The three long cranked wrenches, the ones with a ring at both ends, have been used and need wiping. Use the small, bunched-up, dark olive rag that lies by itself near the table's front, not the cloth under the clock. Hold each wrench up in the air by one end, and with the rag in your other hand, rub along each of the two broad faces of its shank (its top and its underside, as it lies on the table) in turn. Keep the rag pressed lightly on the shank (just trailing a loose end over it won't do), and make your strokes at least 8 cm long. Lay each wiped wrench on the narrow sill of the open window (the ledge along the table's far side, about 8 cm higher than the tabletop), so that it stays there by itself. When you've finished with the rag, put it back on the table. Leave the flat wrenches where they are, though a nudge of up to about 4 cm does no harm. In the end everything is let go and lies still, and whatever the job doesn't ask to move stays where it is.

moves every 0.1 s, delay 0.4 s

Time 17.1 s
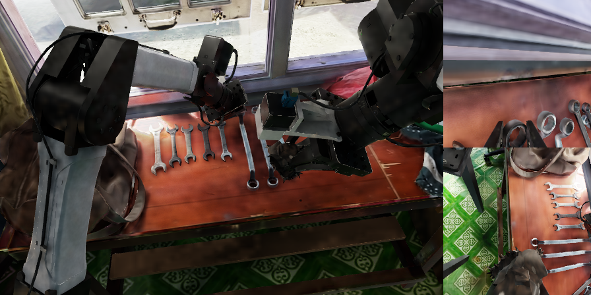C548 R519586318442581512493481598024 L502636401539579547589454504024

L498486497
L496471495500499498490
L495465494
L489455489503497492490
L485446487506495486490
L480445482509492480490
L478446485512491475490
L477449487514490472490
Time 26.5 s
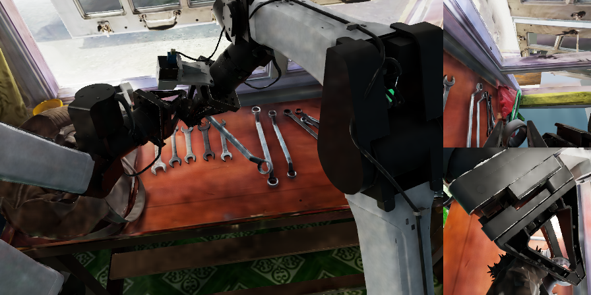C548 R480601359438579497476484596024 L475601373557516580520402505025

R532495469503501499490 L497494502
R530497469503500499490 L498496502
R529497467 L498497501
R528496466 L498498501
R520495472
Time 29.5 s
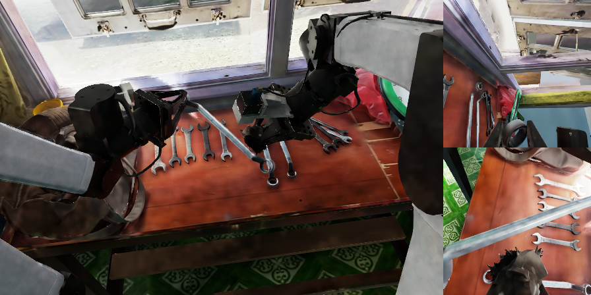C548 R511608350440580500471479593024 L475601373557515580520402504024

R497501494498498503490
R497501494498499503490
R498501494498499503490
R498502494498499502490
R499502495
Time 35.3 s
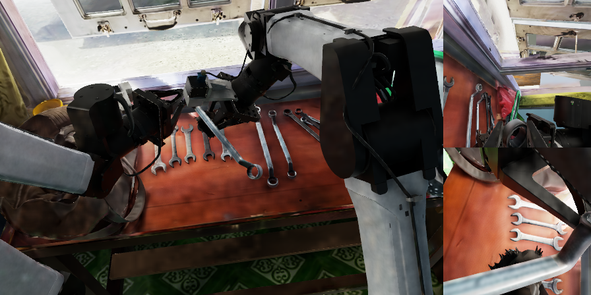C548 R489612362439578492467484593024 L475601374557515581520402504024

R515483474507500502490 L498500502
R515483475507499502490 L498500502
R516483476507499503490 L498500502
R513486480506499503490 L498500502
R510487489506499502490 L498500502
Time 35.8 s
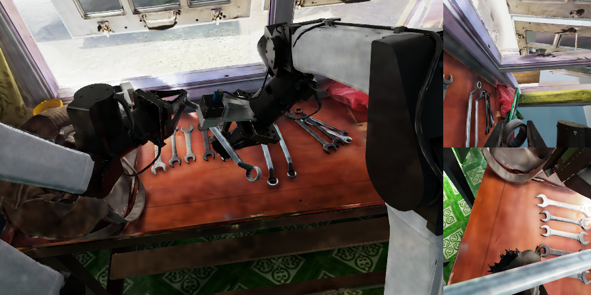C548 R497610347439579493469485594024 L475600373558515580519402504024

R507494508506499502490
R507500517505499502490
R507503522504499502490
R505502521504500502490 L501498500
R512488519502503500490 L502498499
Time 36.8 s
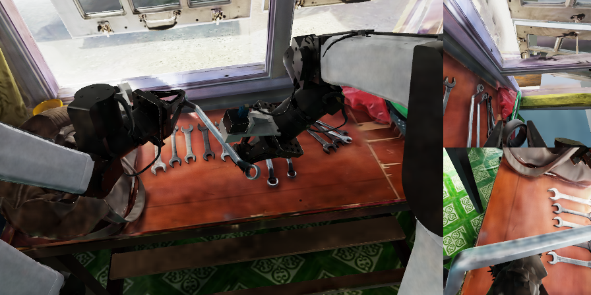C548 R506610342438578495469482593024 L474601374556516581520402505024

R501499503 L501498500
R501499504 L501498499
R501498505 L501498500
R501499504
R501500502
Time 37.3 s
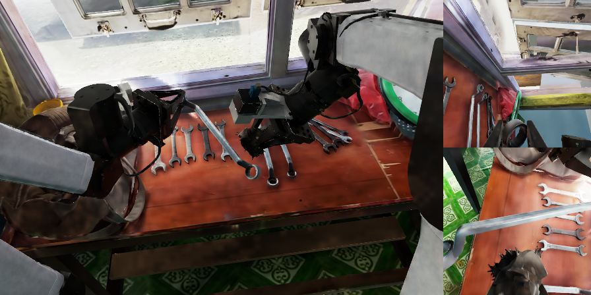C548 R510605345438578497474483595024 L474601374556516581520402505024

hold
hold
hold
hold
hold
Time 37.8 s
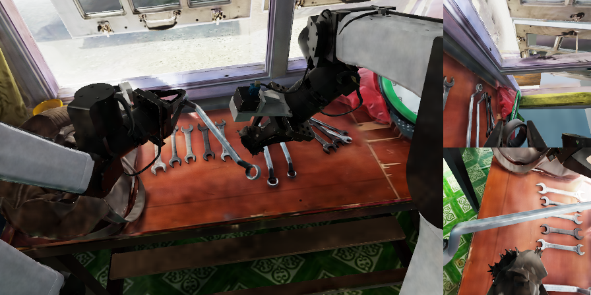C548 R510604345438579498473482595024 L475601374557515581520402504024

R509489495499503500490
R518478490498505499490
R521475489498506499490
R519467480501507499490
R515464470502507499490
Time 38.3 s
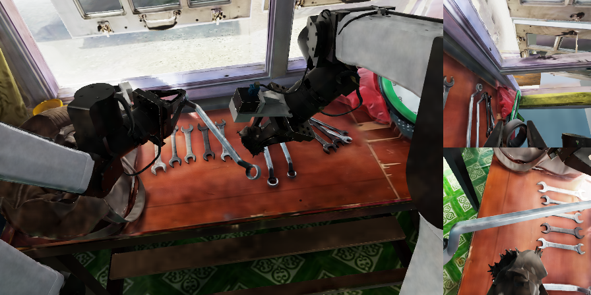C548 R510605345439579497473483595024 L475601374557515581520402504024

R510468467502506499490
R509475461500508499490
R509482459499509499490
R509487462498509499490
R508485461499510500490 L494501506496496501490
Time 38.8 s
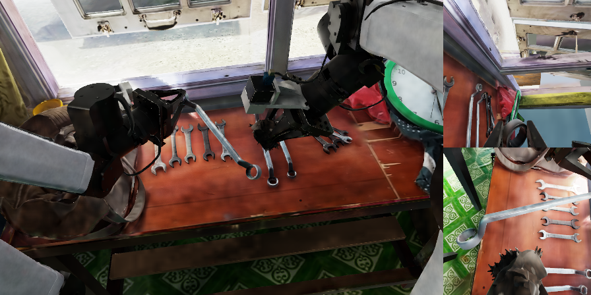C548 R515596340440580502479482596024 L475601374557515581520402504024

R508487459500511500490 L489502512492491502490
R508491461499510500490 L487504513491489503490
R507494475499508500490 L481506516488485504490
R505499489498505500490 L477510518485482505490
R504505496497504500490 L473512521483480506490
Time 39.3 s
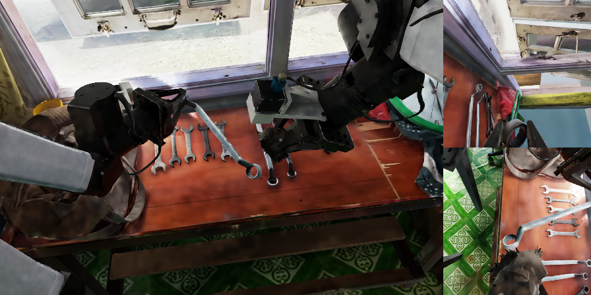C548 R517588326441581508485480597023 L475600374556516581520402506024

R504505497497503500490 L472513520482478506490
R503505498498503500490 L470516519480478507490
R503505498498503500490 L469519518479477507490
R502503498 L469522518478477507490
L469527517477477507490
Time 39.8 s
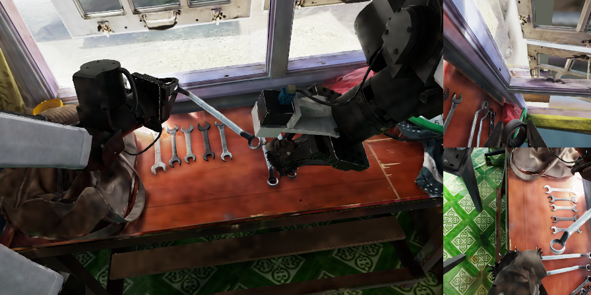C548 R518585319442581512490478597023 L469599382541528587523405521024

R501498501 L468530515477477508490
R500498500 L468528513477477508490
L468526512478477508490
L467524512478477508490
L466524511478477508490
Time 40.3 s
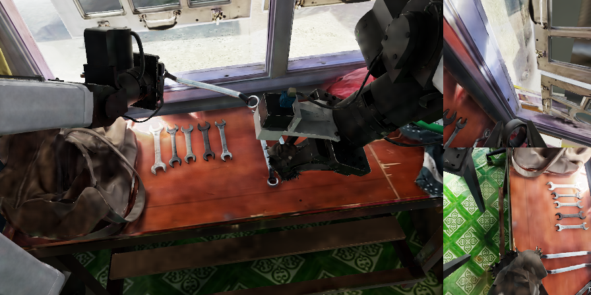C548 R519586318442581511493482598023 L461599392517546587520412543024

L464524509477477508490
L463524507477476509490
L462524505476476509490
L463525504476477509490
L463526502476477510490
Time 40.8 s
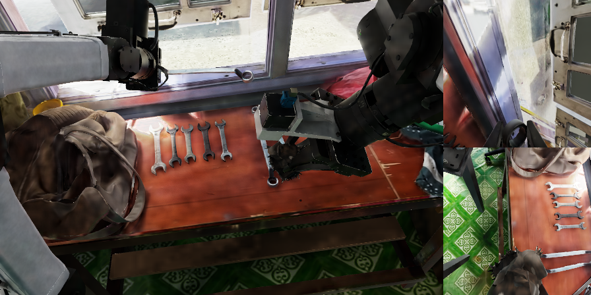C548 R519586318442581512493481598023 L454601402494563578513423563024

L464529499477479509490
L468531496479483509490
L473529489482487508490
L478527488486491507490
L482524490489494506490
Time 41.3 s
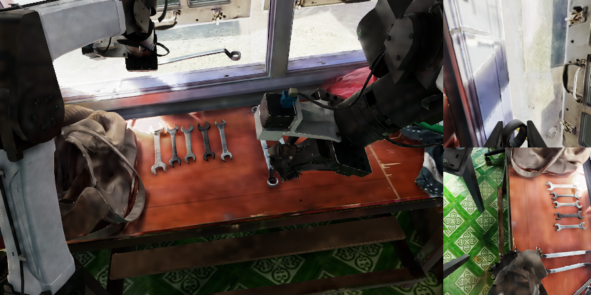C548 R519586318442581512493481598023 L446603412474575561499437577024

L484521494491495505490
L485520497492496505490
L486519496493496505490
L486517494493497505490
L487517493493497505490
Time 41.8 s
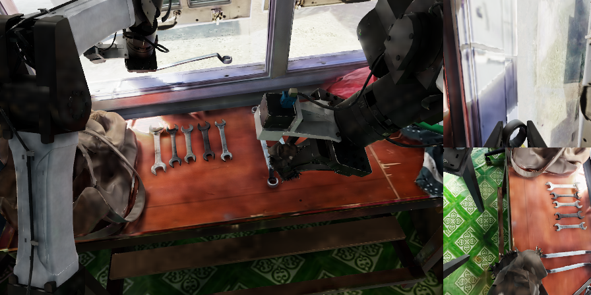C548 R519586318442581512493481598023 L441609415465580549492445583024

L487517494494497505490
L487518495494497505490
L487516494494497505490
L487514494494497505490
L488511494495497505490
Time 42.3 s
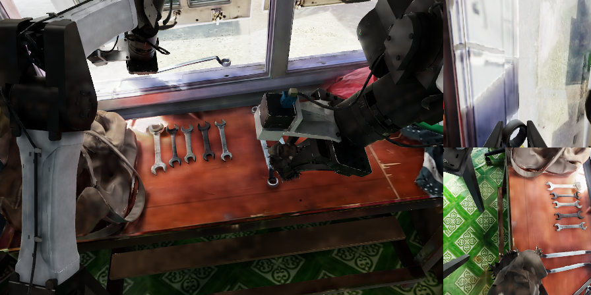C548 R519586318442581512493481598023 L441612417465581548492447584024

L488509493495497504490
L488509492495497504490
L488509492495497504490
L489509493495498504490
L492508493496498503490
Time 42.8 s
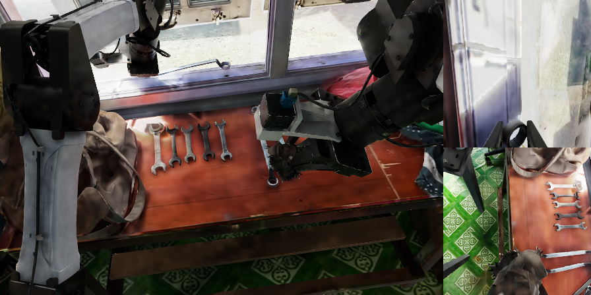C548 R519586318442581512493481598023 L440614417464581547492447585024

L496505495497499502490
L497504496497500502490
L498504496498500502490
L498504497
L498504497
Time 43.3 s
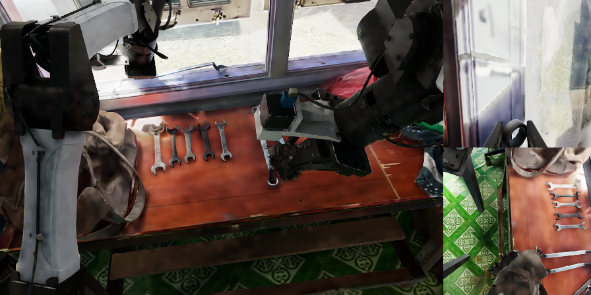C548 R519586318442581512493481598023 L438615416462581544490449585024

L499504497
L499504497
L499504497
L499504497
L499502498
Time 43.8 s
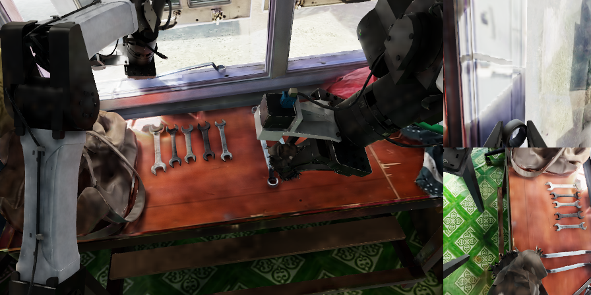C548 R519586318442581512493481598023 L438615416461581544490449586024

L500501498
hold
hold
L500500499499501500514
L501500499499501500511
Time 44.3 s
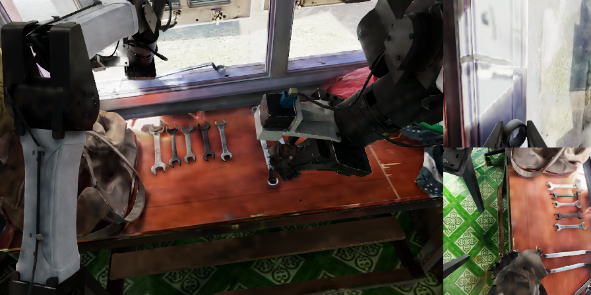C548 R519586318442581512493481598023 L437616416460581544490449585024

L501500499499501500510
L502499502
L503499503
L503499503
L503494501
L504489498
L504479493502500498508
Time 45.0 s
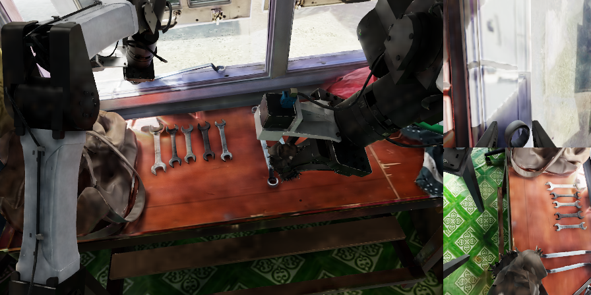C548 R519586318442581512493481598023 L437616414459581541492452587035

L505469488502500498508
L509465477502501498500
L513462468504502498500
L520468470504508498500
L530475479505514498500
L537483493506520499500
L541490499506524499500
L543491502506526498500
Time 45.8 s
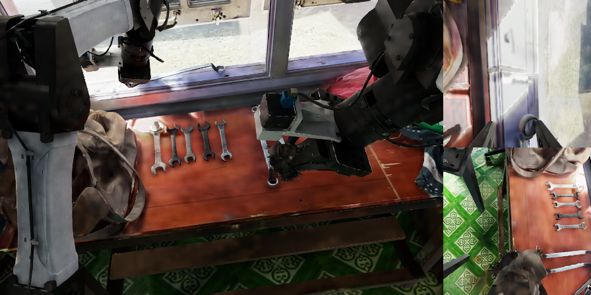C548 R519586318442581512493481598023 L437612406459582539494455589043

L545488503507527498500
L546484505508528497500
L546483504508529497500
L547484504508529497500
L547484503508529498500
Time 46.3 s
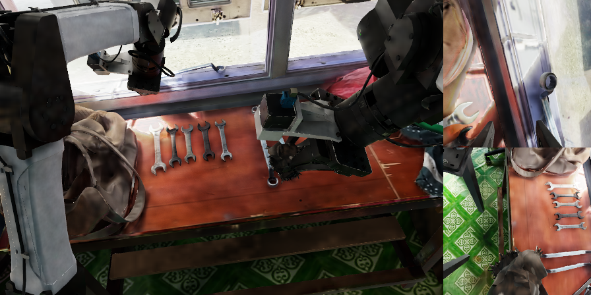C548 R519586318442581512493481598023 L447613400467582546515456589043

L548484503508529498500
L548484502507529497500
L548484502507529497500
L547483501507530497500
L548484500507530497500
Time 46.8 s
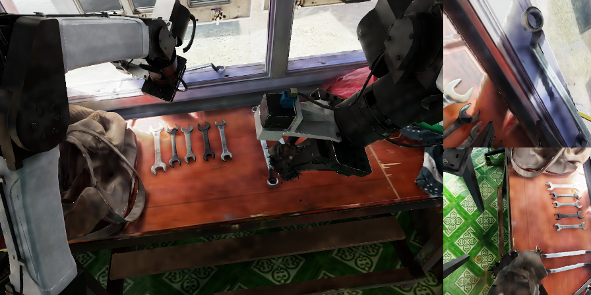C548 R519586318442581512493481598023 L460616398484582555543456579043

L549484499507530497500
L549484499507530497500
L549486498507530497500
L549489498506530497500
L549492497505530497500
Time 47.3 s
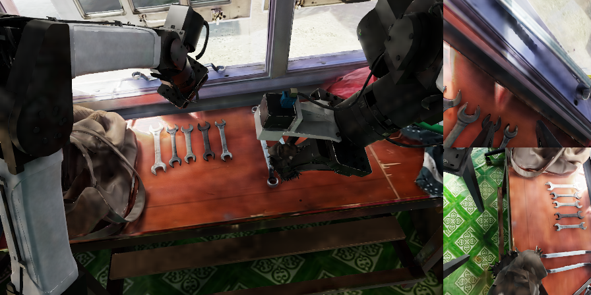C548 R519586318442581512493481598023 L474618398502582557567457561043

L550495497504530497500
L551496498504530498500
L550496500505529497496
L548497500505529497500
L541502501504526497500
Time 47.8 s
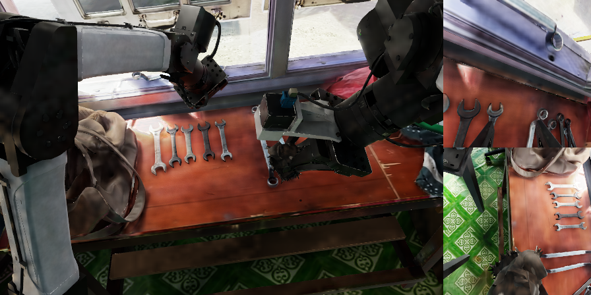C548 R519586318442581512493481598023 L487618396520581555583456535043

L535504502504522497500
L529503502504518497500
L525501503504514496500
L523498505504511495500
L521496507505509495500
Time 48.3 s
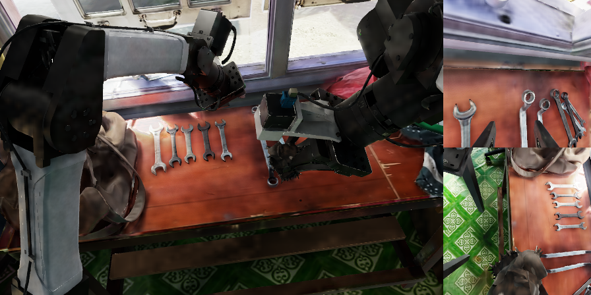C548 R519586318442581512493481598023 L500622396534582546590458508039

L520495507505508494500
L519495507505508494500
L519495508505507494500
L518496508505507495500
L517493508504506495500
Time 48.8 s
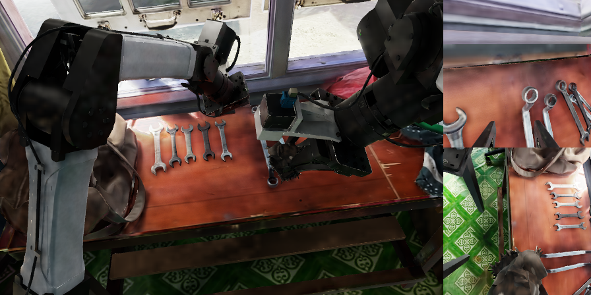C548 R519586318442581512493481598023 L503628395538583541591459498039

L516489507504505495500
L515486507505504494500
L514487506504503494500
L514488505504503494500
L513488505504503495500
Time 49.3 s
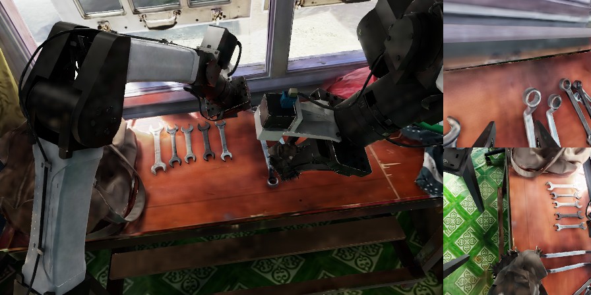C548 R519586318442581512493481598023 L504631396540583539591459493039

L512489505503503495500
L509491504503502497500
L507495502502501498500
L503500500
hold
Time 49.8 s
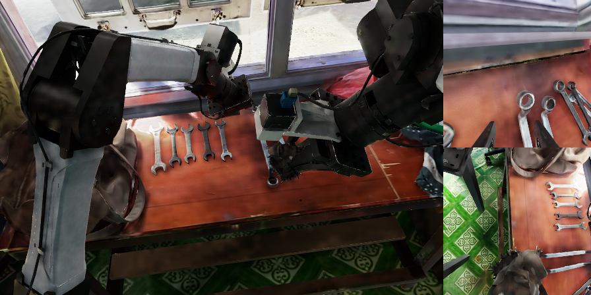C548 R519586318442581512493481598023 L506630397543581540590457491039

L499502499
L498502499
L498502499
L498502499
L498502499
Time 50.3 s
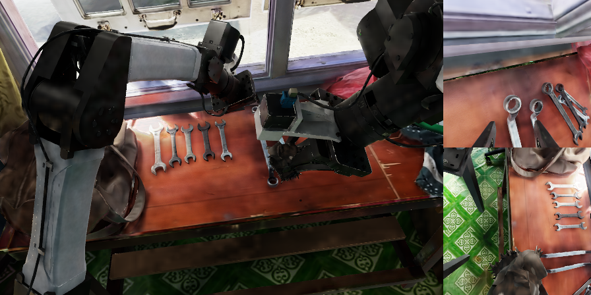C548 R519586318442581512493481598023 L509628398546579541588455488039

L498502500
L498502499
L498502499
L503508503
L506513506
L509516508
L509509507
L509501507
L509496509503500498500
L509497511503500498500
L509500510
L507501506
L507501506
